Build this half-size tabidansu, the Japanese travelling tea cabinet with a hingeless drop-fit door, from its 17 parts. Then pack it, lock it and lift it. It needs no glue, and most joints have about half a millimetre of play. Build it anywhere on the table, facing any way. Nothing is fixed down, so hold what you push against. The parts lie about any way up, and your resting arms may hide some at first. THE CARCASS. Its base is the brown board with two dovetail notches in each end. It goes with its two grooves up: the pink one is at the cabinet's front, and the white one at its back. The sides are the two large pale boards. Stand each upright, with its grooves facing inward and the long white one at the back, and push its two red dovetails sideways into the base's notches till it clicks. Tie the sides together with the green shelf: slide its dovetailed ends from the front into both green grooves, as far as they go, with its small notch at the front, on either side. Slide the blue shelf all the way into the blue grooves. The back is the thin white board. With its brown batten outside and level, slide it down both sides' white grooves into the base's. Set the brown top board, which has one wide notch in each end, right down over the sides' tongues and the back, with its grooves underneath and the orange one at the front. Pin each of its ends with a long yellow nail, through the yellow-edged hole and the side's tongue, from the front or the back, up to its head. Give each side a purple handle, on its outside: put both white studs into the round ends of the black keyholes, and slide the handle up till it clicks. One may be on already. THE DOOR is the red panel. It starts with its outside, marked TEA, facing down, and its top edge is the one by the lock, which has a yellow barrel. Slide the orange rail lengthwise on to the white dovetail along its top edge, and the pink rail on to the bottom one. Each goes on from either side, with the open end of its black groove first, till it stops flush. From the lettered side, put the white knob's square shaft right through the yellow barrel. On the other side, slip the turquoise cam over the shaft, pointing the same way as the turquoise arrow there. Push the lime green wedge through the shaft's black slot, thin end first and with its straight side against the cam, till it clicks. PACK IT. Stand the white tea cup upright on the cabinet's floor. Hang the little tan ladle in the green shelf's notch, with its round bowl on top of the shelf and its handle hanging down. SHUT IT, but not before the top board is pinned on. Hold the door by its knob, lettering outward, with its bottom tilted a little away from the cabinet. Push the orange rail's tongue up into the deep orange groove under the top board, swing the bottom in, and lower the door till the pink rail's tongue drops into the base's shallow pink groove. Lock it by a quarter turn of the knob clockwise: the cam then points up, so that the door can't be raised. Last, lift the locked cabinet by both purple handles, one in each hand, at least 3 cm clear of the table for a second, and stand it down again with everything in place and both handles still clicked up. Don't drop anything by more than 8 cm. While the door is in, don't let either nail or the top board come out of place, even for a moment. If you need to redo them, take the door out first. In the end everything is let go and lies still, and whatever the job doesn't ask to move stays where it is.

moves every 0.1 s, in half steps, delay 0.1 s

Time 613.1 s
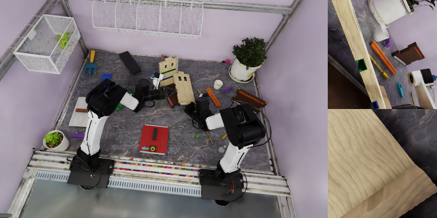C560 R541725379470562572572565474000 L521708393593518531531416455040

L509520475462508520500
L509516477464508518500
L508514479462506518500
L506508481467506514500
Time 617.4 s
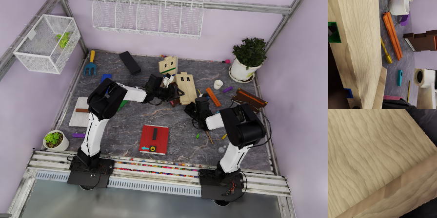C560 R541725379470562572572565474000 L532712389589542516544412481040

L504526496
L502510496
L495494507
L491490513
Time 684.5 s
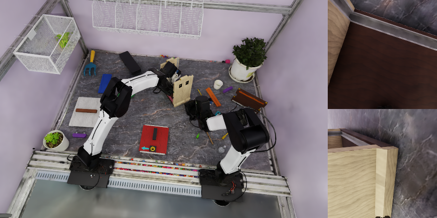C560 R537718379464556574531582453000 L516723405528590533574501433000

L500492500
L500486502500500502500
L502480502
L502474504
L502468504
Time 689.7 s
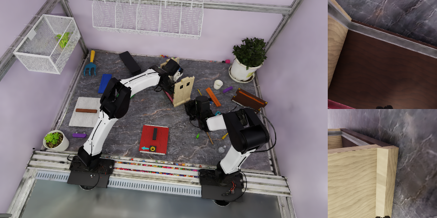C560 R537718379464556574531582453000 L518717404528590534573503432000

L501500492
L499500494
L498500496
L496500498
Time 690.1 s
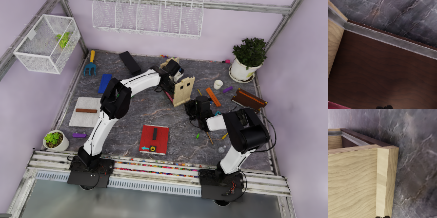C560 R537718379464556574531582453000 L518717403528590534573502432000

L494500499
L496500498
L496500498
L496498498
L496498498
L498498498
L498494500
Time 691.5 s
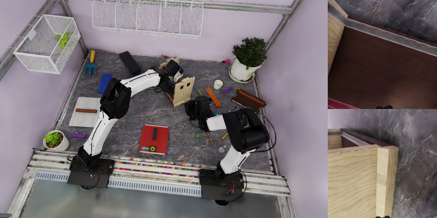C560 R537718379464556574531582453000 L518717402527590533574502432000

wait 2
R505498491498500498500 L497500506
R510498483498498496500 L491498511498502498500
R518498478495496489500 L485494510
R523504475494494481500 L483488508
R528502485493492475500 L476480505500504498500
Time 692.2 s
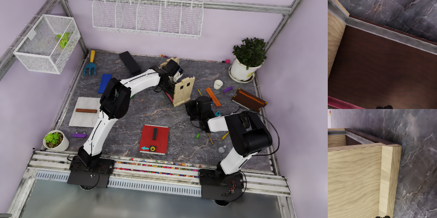C560 R538716378464556575532583454000 L517717403527590533574503433000

R531496492497492470500 L475474497
R531484505499494472500 L470474487500506500500
R526466517505494475500 L470474483500508500500
R518472516504494481500 L466476482498506500500
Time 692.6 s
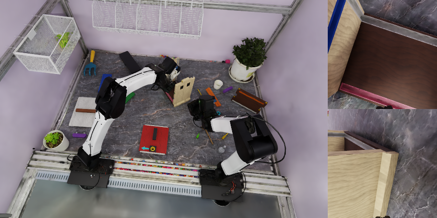C560 R542714377468559574542579456000 L513712402527590534574503432000

R513486509501496488500 L466476484500506500500
R508504501497496490500 L466474486500506498500
R506508499495498492500 L468476487502506496500
R504504502 L471474489501504494540
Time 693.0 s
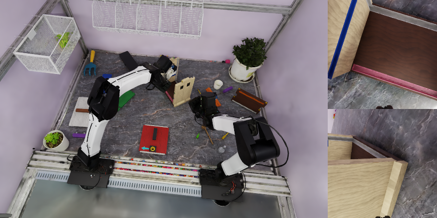C560 R543711379469559575547578458000 L507707399527590535573504432000

R502502502 L473474493503504492540
R502500504 L475472497507504489540
R502500504 L475472497507504489540
L478472498509506487540
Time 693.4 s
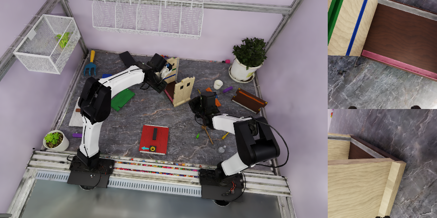C560 R543711379470560574548577458000 L501702397528589536573504432056

L480472500510508485524
L463472496514508484507
L449470494516508482500
L443468494518508482500
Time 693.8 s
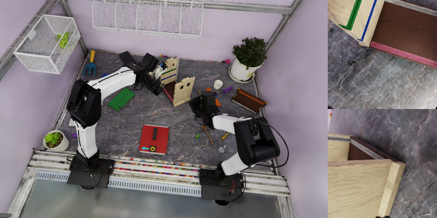C560 R544711379470560574549576458000 L494698394532586539573503432088

L441470497520508480500
L441478495522508479500
L438488489520508482500
L466490498517508486500
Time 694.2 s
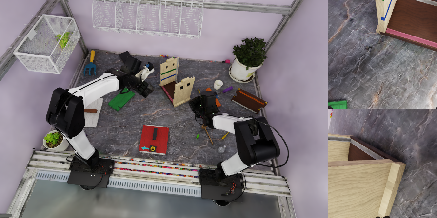C560 R544711379470560574549576458000 L480695391538581545574503433088

L468492502519510486500
L462500498518510484500
L436510489518508484500
L457502497517508486500
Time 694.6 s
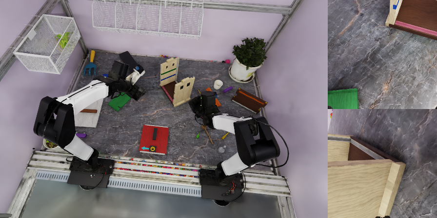C560 R544711379470560574549576458000 L470695388541576550574504433088

L466500500519510486500
L464506500521512486500
L443520490521510486500
L461510496517508488500
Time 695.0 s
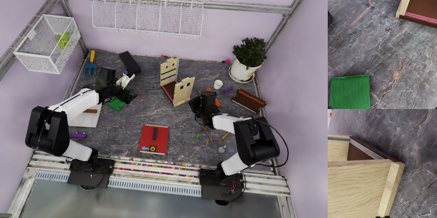C560 R544711379470560574549576457000 L460698385544571555575504434088

L468510498521512488500
L466512500523512487500
L447528492521510488500
L464518498519510490500
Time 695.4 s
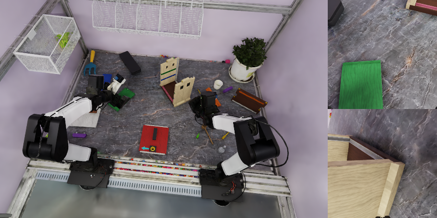C560 R544711379470560574549576457000 L450702383546566559577504436088

L472518497517510492500
L471522495515508492500
L463532490511504493500
L467532492509504493500
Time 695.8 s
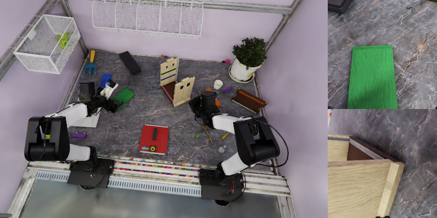C560 R544711379470560574549576457000 L442708381546563562578504438088

L486516500509508493500
L494518499507506493500
L496524496503506494500
L495530492499504494500
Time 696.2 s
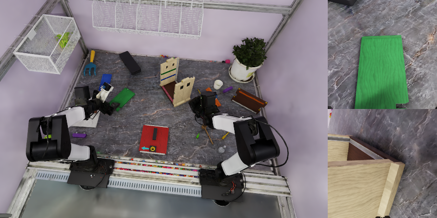C560 R544711379470560574549576457000 L437710379546561565579505439088

L495530494497504494500
L498524496499504494500
L498522496499504494500
L497524494499504494500
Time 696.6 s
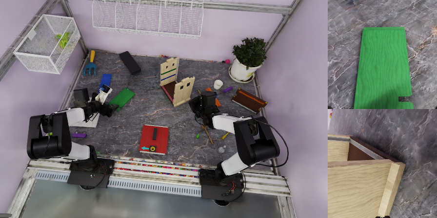C560 R544711379470560574549576458000 L435714378545562564581503441088

L497524494499504494500
L499522494499504494500
L504516498500506496500
L506510499500506496500
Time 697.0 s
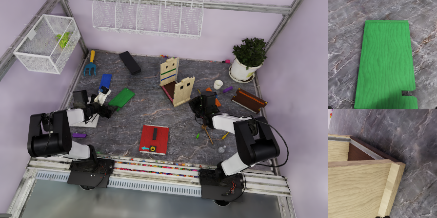C560 R544711379470560574549576457000 L433716378544562564582502442088

L508510499502506496500
L508510499502506496500
L508510499502506496500
L506508497500506496500
L504504500
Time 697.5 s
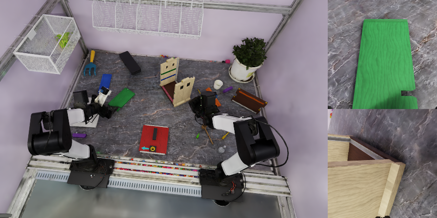C560 R544711379470560574549576457000 L434717378546562564581501441088

hold
hold
hold
L507508511
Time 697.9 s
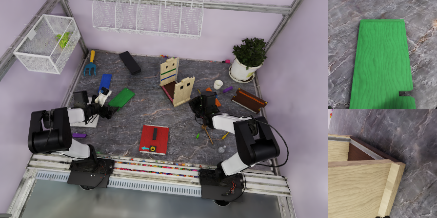C560 R544711379470560574549576457000 L434717378548561563580500440088

L513516523
L519524530
L523520540
L512504539506494501500
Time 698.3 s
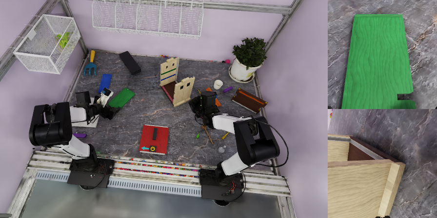C560 R544711379470560574549576457000 L437722378549562561579498438088

L507500542508492501500
L505498542508492503500
L508506539504494504500
L504500534504494504500
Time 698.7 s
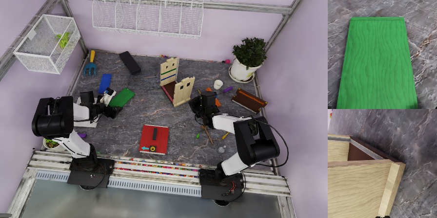C560 R544711379470560574549576457000 L439724382550561561579498438088

L501500530502492502500
L503502526502492502500
L505504526502494502500
L507504527502494504500
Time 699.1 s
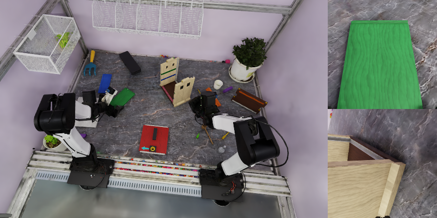C560 R544711379470560574549576457000 L440725384549561562579499438088

L505504530502494504500
L503502526502494504500
L500500520500494502500
L498500514498494502500
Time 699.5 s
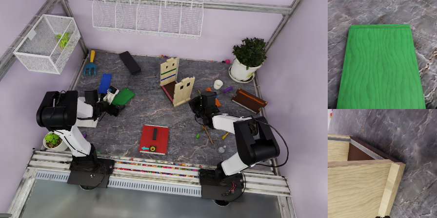C560 R544711379470560574549576457000 L441726386549560563579500438088

L497500512498494502500
L497500510498494502500
L499502510498494502500
L499502508
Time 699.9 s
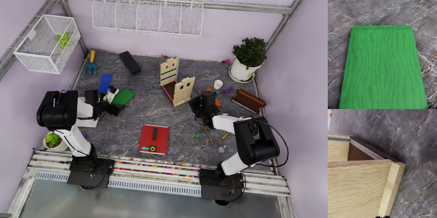C560 R544711379470560574549576457000 L441726387549560563579500439088

L499500506
hold
hold
hold
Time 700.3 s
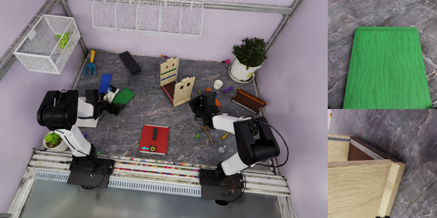C560 R544711379470560574549576457000 L441726388547561564580500441088

L502500498500502500460
L502500498500502500460
L502500498500502500460
L502500498500502500460
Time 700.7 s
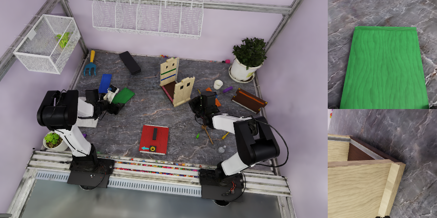C560 R544711379470560574549576457000 L441726388547561564581500441078

L502500498500502500460
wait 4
R501500492505492493532 L509486495496506500490
R502500482508486485532 L517472490494512501490
R503502475515476472521 L535468488492526501490
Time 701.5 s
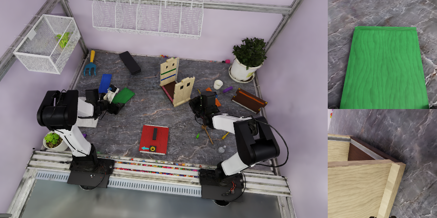C560 R544711379470560574550576459021 L441726388547562563580500440078

R503500470520470464500 L551468486492536499490
R501492470526466459500 L567466488494546497490
R499488474529464456500 L577464485493550495490
R496482478532464458500 L583458483493554491490
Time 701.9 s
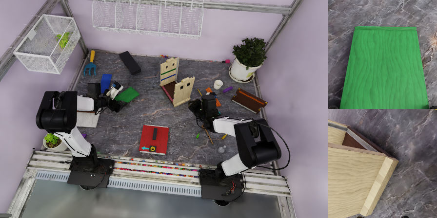C560 R545713375470560574566569470031 L448721388556564552570498428078

R490480481534462458500 L585454482493556489490
R482474484534462460500 L582452477492554487490
R478472484534462462500 L581452471490554487490
R481476488527472471500 L559466467490540487490
